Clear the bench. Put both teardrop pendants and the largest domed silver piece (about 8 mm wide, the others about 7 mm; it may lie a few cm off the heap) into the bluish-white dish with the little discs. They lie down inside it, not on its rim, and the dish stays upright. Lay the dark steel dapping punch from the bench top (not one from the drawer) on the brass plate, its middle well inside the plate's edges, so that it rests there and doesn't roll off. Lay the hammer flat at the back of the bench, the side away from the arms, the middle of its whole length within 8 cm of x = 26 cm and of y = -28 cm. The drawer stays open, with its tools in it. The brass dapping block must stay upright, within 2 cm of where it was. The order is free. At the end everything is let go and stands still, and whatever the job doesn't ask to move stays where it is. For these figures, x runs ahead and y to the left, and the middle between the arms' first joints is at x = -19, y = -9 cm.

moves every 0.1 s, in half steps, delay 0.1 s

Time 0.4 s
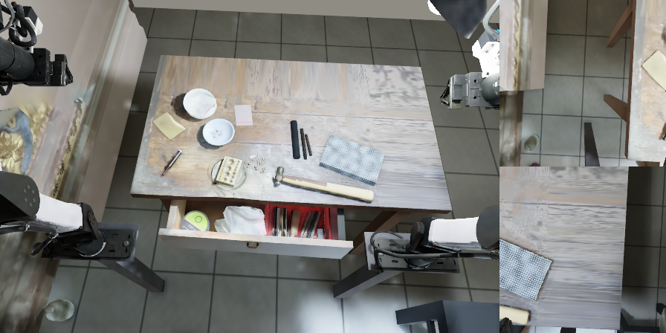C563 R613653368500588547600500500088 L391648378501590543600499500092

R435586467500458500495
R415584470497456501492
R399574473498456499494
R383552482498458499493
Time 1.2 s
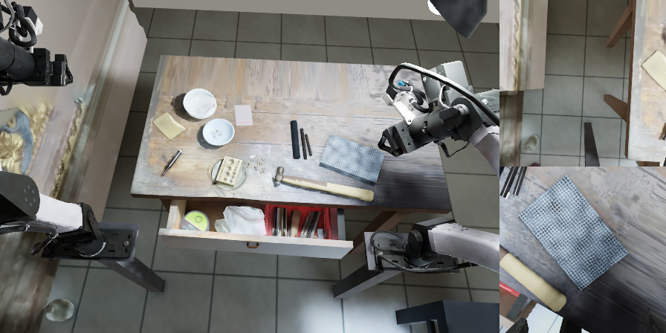C563 R580676359479591535588501548069 L391648378501590543600499500092

R375508504495476496495
R372494511501476498492
R366486516504474500495
R370486515504474501494
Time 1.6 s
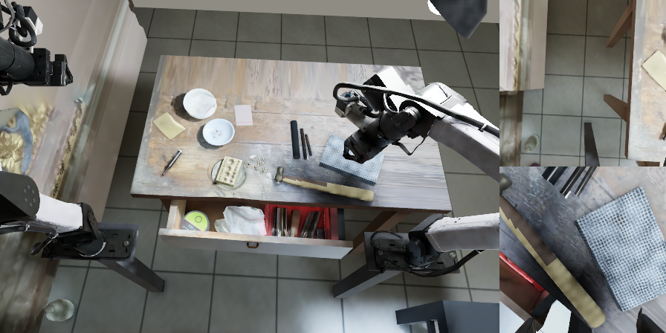C563 R558682357478595523576502565059 L391648378501590543600499500092

R375488513504476501500
R393486513506478502495
R403484513506482502500
R429482514507488505500
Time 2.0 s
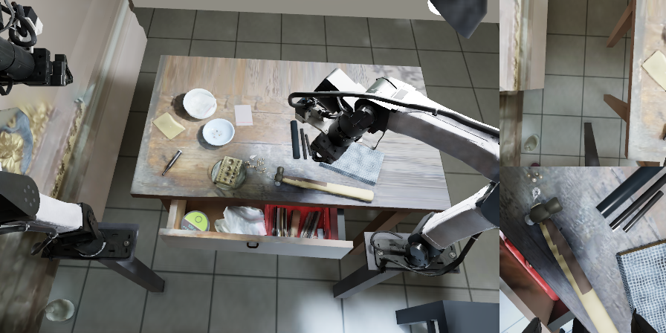C563 R540684356478596517565502576053 L391648378501590543600499500092

R446482514507490505500
R467480513507496505500
R475478514506498507500
R482480513507498505500
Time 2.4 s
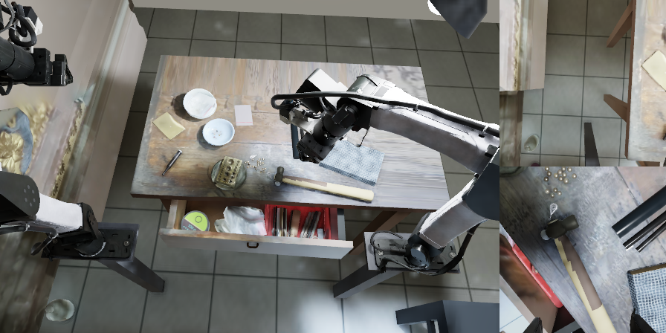C563 R533684357477596515561502579052 L391648378501590543600499500092

R483480511507498505500
R483480511507498505500
R483480511507500505500
R488486508505500504500
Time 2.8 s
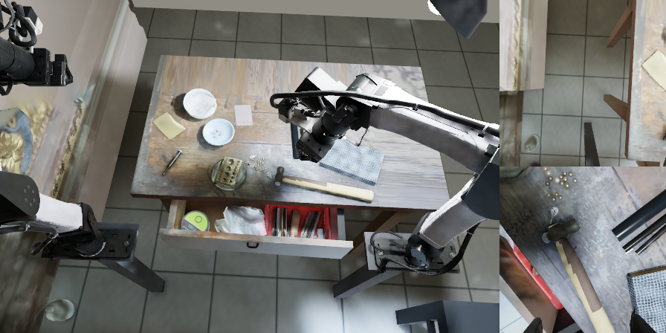C563 R532683357476596516561502579052 L391648378501590543600499500092

R493492506
R497496503
R497498503
hold
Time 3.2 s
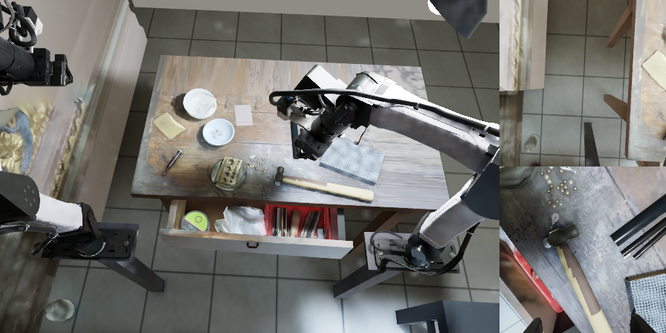C563 R531682358475595518561501579052 L391648378501590543600499500092

hold
R500524494496488494500
R505550487490476486500
R508578479484460475500
R513596471480448467500
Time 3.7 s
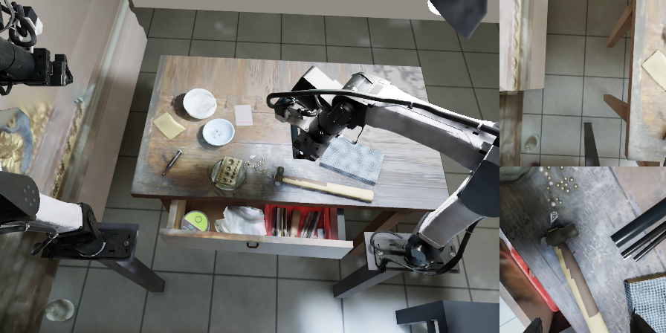C563 R531685358478596515557500582052 L391648378501590543600499500092

R515594465479446464500
R520586463481448465500
R518564470486458474500
R519546479491468479500
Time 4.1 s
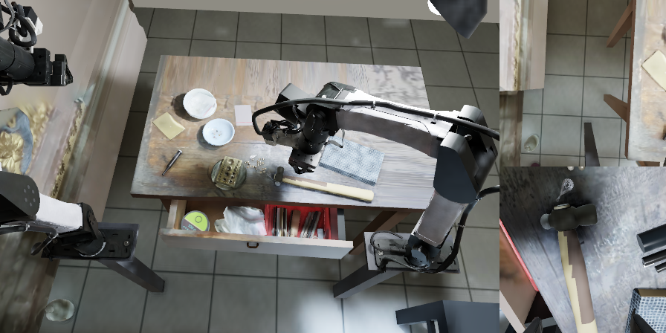C563 R531699355492600503535500594052 L391648378501590543600499500092

R519526484494480487500
R518516487495488492500
R518512487495494492500
R518512486495496492500
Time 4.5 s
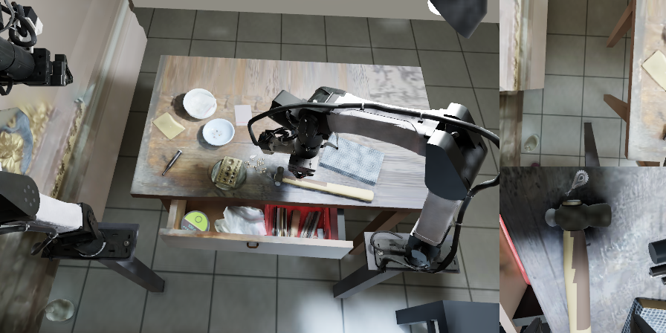C563 R531702354496600501526500596052 L391648378501590543600499500092

R518512487494496493500
R516512487494496493500
R515512489496498494500
R514510490496500494500
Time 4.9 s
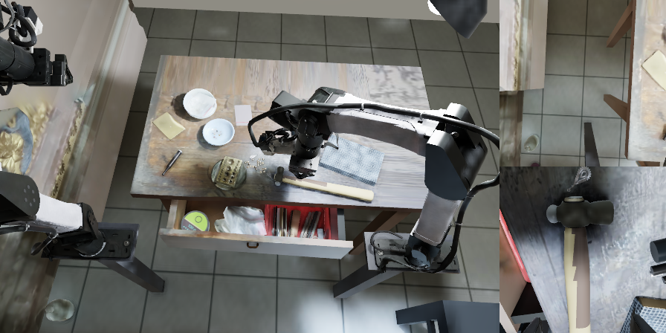C563 R531702354497600501525500597052 L391648378501590543600499500092

R509508493
R503504497
R503502499
hold
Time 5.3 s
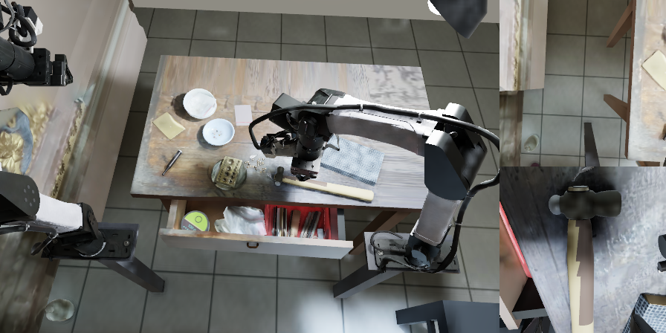C563 R533703353499600499525501597052 L391648378501590543600499500092

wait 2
R501530498500498500500
R503560497500494500500
R501552498
R501550498
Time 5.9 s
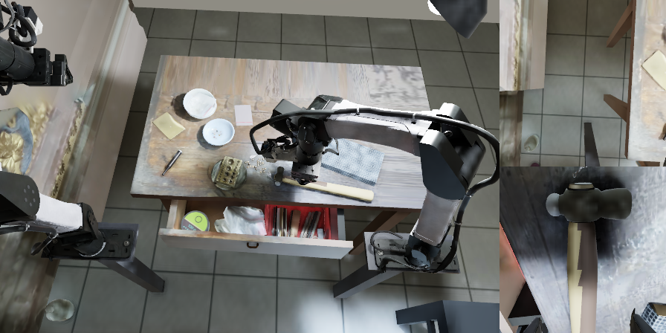C563 R534709352500600498524502597052 L391648378501590543600499500092

R494550504
R495544502
R498534499
R494516504
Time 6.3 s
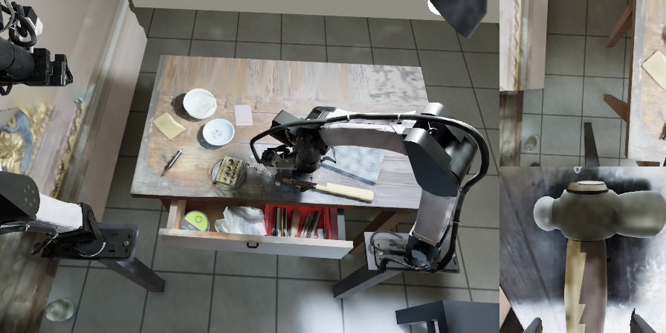C563 R535717351501600498523502597052 L391648378501590543600499500092

R492510505
R492508505
R494508504
R494504504
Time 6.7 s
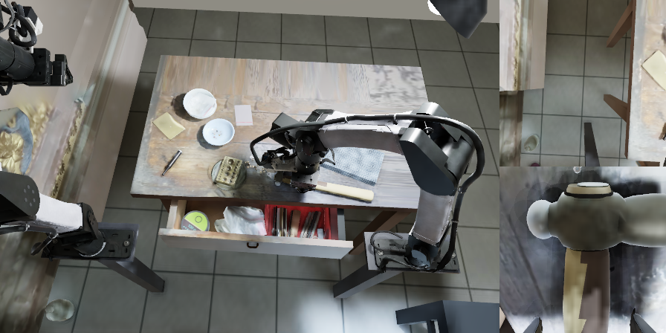C563 R535719351501600498522502597052 L391648378501590543600499500092

R492502503
R492500505502498505460
R492500505502498505460
R492498505503498503469
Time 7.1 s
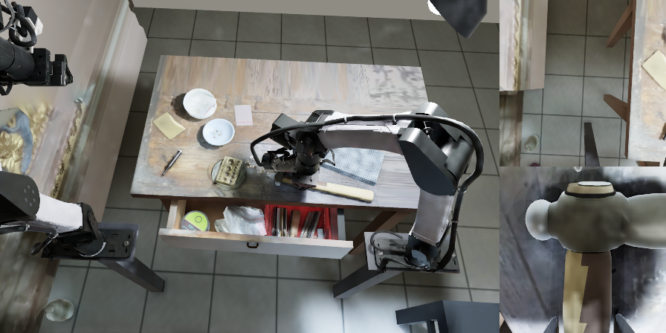C563 R535720351501600498522502597029 L391648378501590543600499500092

R493498506503500503475
R493498506503500503475
R493498506501500503475
R491490507504500506490
R490482509505500508490
R488470510507500509490
R484458513510500514490
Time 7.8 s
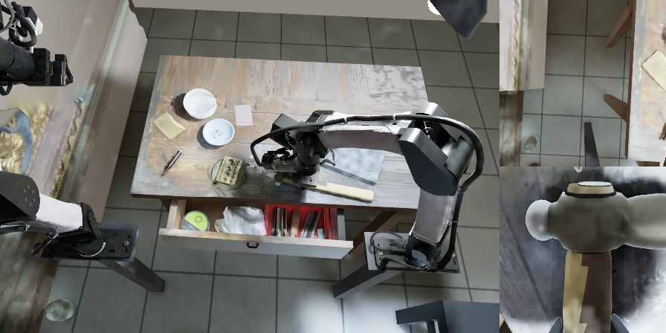C563 R535720351501600498522502597026 L391648378501590543600499500092

R491430507506500507490
R500404500498500499490
R497414501
R482434513505500508490
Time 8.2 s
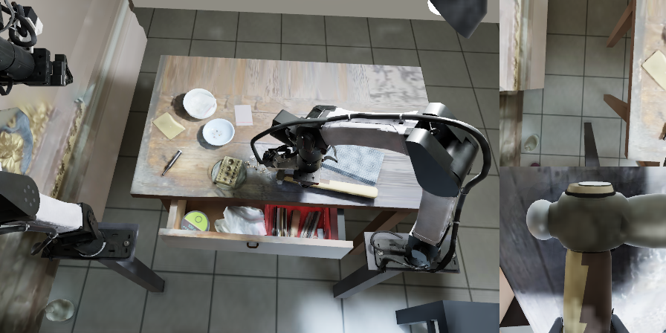C563 R535714351503600497522503598026 L391648378501590543600499500092

R488454510505502508490
R494460504504502506490
R494460504504502506490
R494462504504502506490
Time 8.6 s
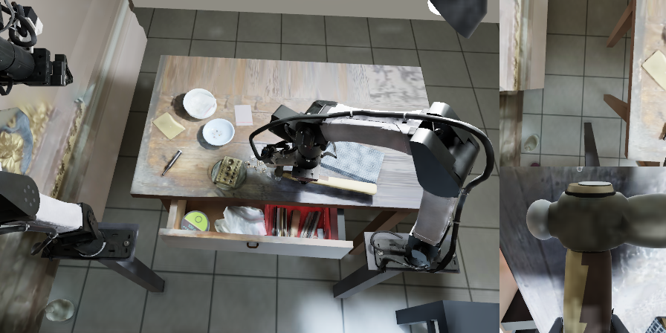C563 R534712352502600497521502598026 L391648378501590543600499500092

R491466507504502506490
R494478504
R497492501
hold
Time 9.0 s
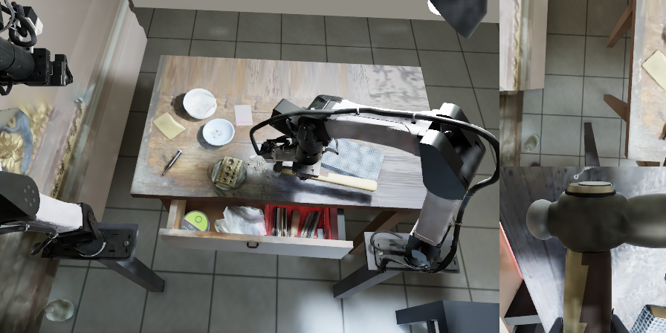C563 R533707352499600499521501598026 L391648378501590543600499500092

hold
hold
R507490526
R514482554
R513486552
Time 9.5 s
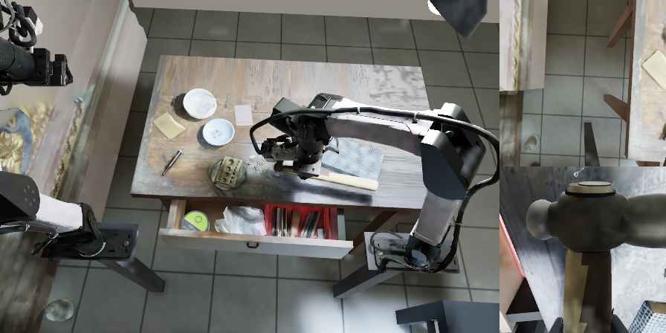C563 R533705354499600499522501598026 L391648378501590543600499500092

R517504562
R525522565496494494490
R527526581496494494490
R530526586496494494490
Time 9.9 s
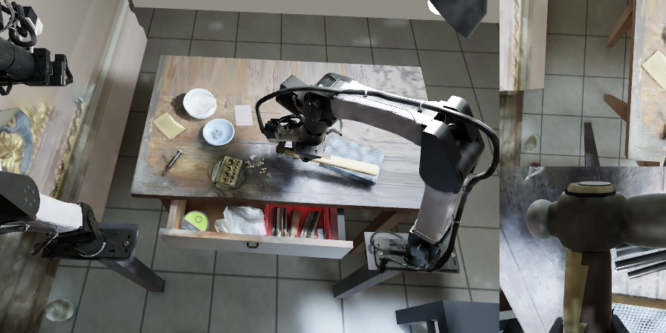C563 R535702365497600501524499597026 L391648378501590543600499500092

R528524585495492496490
R528526585495492496490
R523528558495492496490
R521528557493492495490
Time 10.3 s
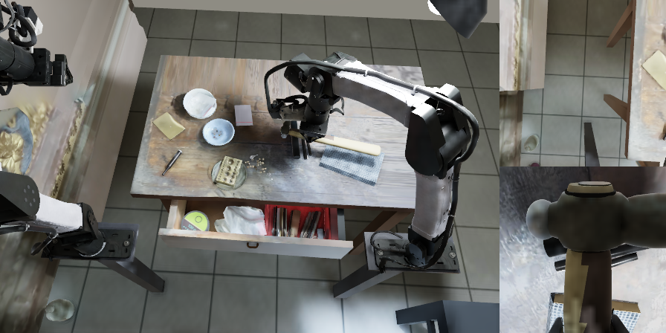C563 R539702379497600502524499597026 L391648378501590543600499500092

R523528564493492495490
R524530584495494496490
R524530560495496496490
R523532558495494496490
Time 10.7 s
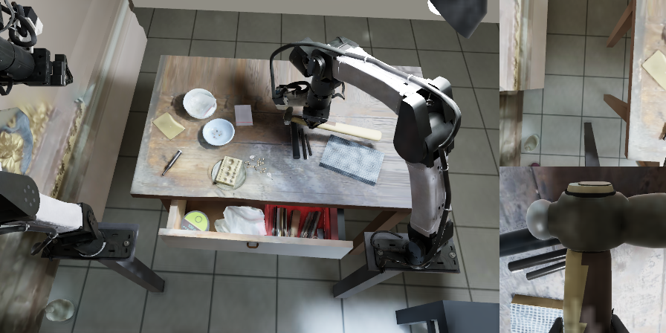C563 R542702390497600501523499597026 L391648378501590543600499500092

R523530564495494496490
R525532582495494496490
R527534559495496496490
R526548557495496496490
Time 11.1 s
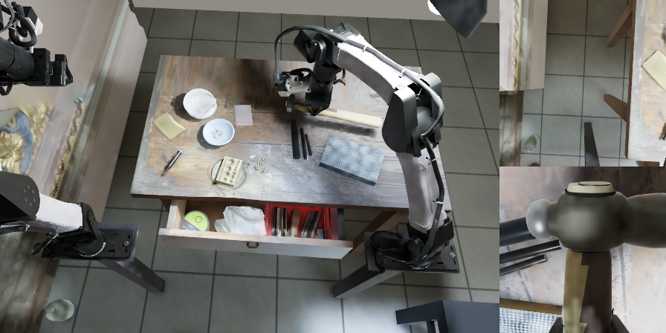C563 R544703401497600501523499597026 L391648378501590543600499500092

R523552552495494496490
R519558556494494498490
R524556539491496495490
R519560524493496495490
